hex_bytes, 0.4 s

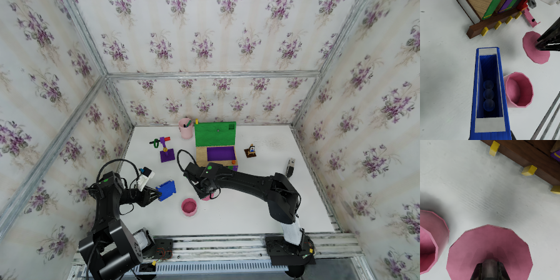R -18 790 341, -7 98 20, 85 -4 52, 16. L -232 743 307, 68 65 35, 71 -46 -52, 24. Camera 884, 0 77 64, 100 0 0

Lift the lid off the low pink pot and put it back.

8008607F4809800807FFF73E9DE8DA67B706806FFF
